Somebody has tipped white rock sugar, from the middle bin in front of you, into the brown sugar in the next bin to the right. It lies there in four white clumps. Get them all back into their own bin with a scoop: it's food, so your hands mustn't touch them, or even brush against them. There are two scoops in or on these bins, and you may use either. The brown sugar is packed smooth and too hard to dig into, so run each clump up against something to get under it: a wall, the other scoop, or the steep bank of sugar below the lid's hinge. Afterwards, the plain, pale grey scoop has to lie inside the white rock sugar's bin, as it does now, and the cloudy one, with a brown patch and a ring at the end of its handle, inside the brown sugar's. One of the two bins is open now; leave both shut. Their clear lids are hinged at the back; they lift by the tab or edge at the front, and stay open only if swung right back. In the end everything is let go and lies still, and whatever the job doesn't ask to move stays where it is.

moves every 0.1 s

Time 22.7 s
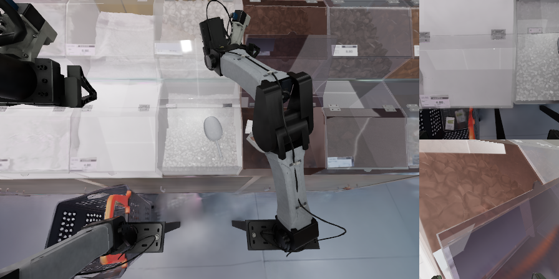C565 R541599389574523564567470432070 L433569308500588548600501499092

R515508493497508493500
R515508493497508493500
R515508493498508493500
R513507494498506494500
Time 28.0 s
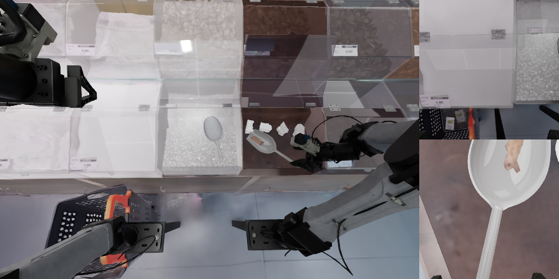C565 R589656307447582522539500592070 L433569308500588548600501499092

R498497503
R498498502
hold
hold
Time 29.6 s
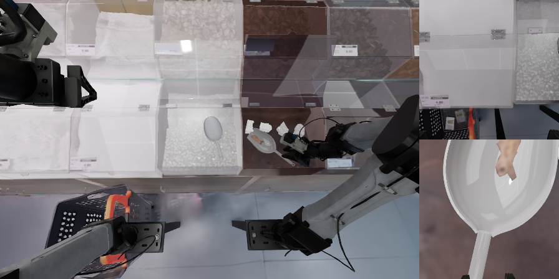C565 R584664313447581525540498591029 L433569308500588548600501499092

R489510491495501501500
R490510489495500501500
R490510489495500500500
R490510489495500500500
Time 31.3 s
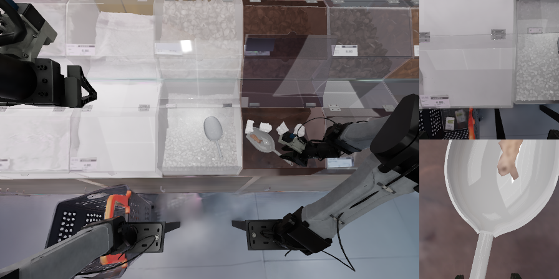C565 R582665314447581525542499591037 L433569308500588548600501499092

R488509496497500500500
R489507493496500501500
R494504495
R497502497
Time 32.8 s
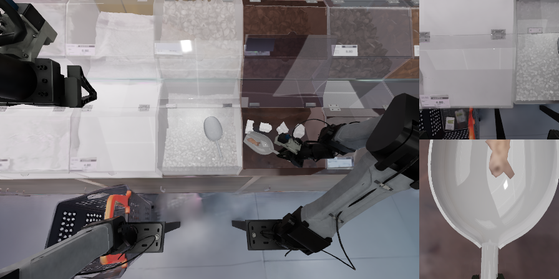C565 R579667312447581523542502591014 L433569308500588548600501499092

R500499500501500500486
R501498501501500500488
R501498501501500500488
R501498501501500500488
R501499501
R501499501
R503494495500500499490
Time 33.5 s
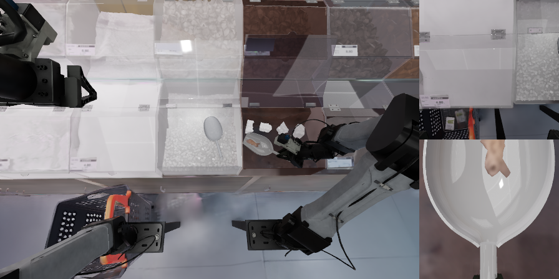C565 R579667312447582522542502591013 L433569308500588548600501499092

R505489489
R508480487499501496490
R511473488498503494490
R512466486497510490490
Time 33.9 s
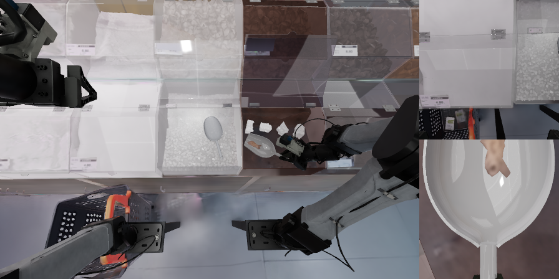C565 R580661308450584521543503590013 L433569308500588548600501499092

R511463482494517488490
R505461476490530487490
R500462474488539486490
R490469475486544488490
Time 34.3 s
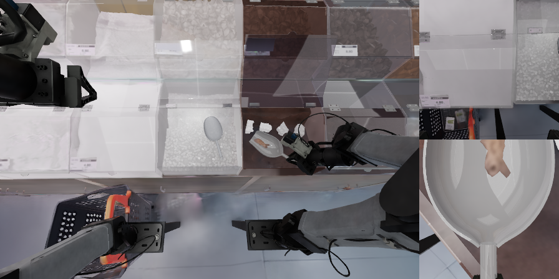C565 R579648300469591527564499577013 L433569308500588548600501499092

R483476479486544490490
R475484480484544496490
R473487482483543499490
R469490489481544505490
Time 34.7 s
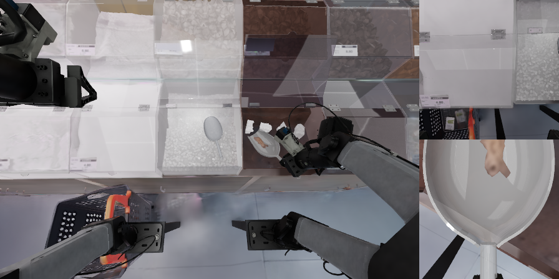C565 R568641294482596520587506550013 L433569308500588548600501499092

R466491496480545511490
R465495505483545517490
R465496517488545521490
R468507518493537520490
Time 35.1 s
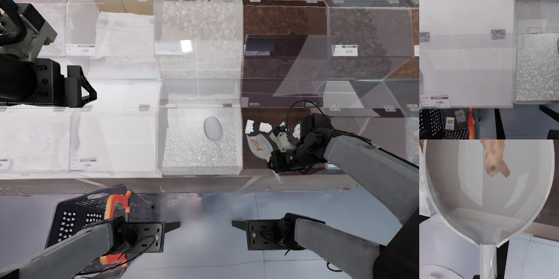C565 R557642293473595513596526510013 L433569308500588548600501499092

R472515516496530518490
R478520501494520514490
R483521488491513511490
R490512492493507507490
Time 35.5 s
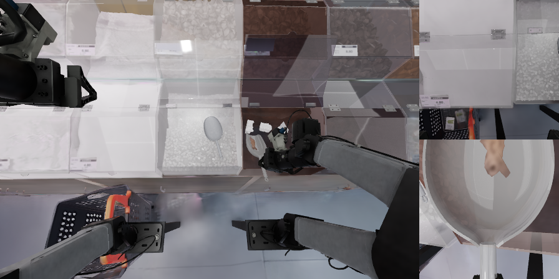C565 R552648295464592516592537490013 L433569308500588548600501499092

R494505497496504504490
R496501500498502502490
R497501501
R497501501
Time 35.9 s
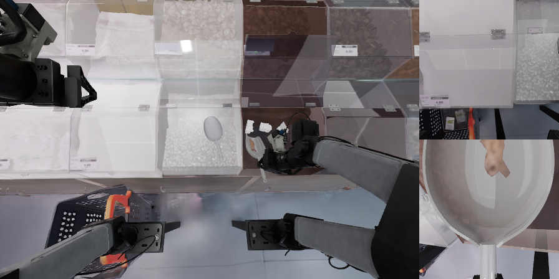C565 R551648294463592515591539488013 L433569308500588548600501499092

R497501501
R498501501
hold
hold
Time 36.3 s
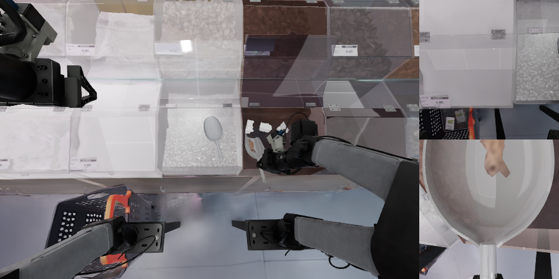C565 R550649294463592514591539487013 L433569308500588548600501499092

hold
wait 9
R499505503502500502490
R497511504503500504490
R496515503501501504490
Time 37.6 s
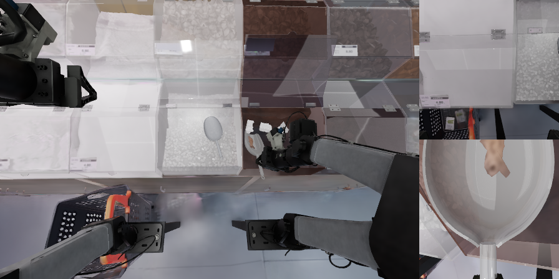C565 R550650298461590519590541489013 L433569308500588548600501499092

R496518499498501504490
R498516500497501502490
R498513503
R500509508500499495490
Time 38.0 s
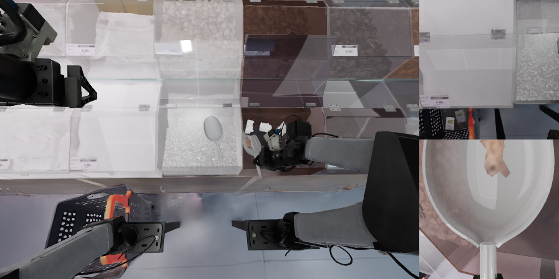C565 R549655300460590518590543489013 L433569308500588548600501499092

R501505514503497489490
R504503516503496482490
R508501518504497476490
R511501520504498475490
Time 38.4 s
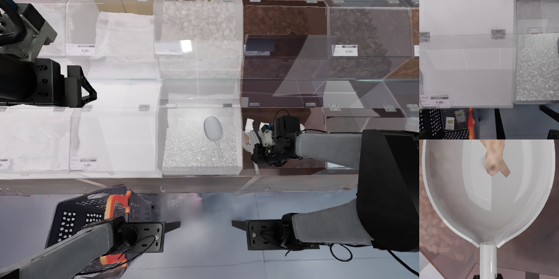C565 R548656304473594519596528496012 L433569308500588548600501499092

R511500520505498476490
R511498521505498479490
R511497522505498480490
R510496522505499484490
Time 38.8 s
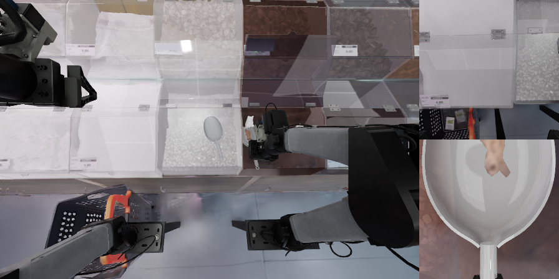C565 R549656309491597521600509502012 L433569308500588548600501499092

R509496520505500486490
R509495516504501490490
R508496512503501493490
R507497508502502495490
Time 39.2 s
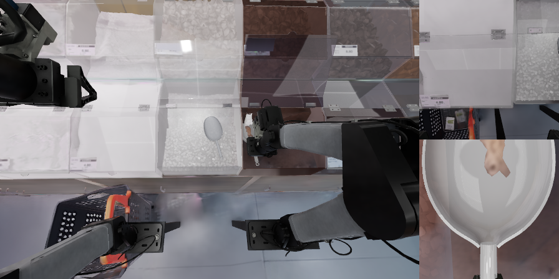C565 R550656312497597523600503503012 L433569308500588548600501499092

R507498505502502496490
R506497505502502496490
R506497505502502496490
R505497504502501497490
